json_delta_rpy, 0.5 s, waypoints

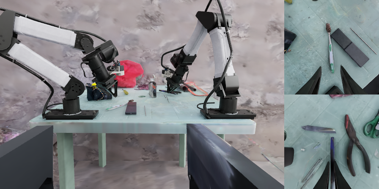R 395 -139 26, 44 32 -84, 60 -80 1, 9. L 105 168 73, 36 -32 -87, -68 -74 -1, 43. Camera -657 30 236, 98 0 -21, 0 -100 0

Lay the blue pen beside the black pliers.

{"right": {"position": {"x": -4.3, "y": -2.2, "z": -10.0}, "rotation": {"roll": -0.6, "pitch": 1.0, "yaw": -1.0}, "grip": 0.00}, "left": {"position": {"x": 7.5, "y": -8.0, "z": -10.6}, "rotation": {"roll": -2.7, "pitch": -2.4, "yaw": 6.2}}}
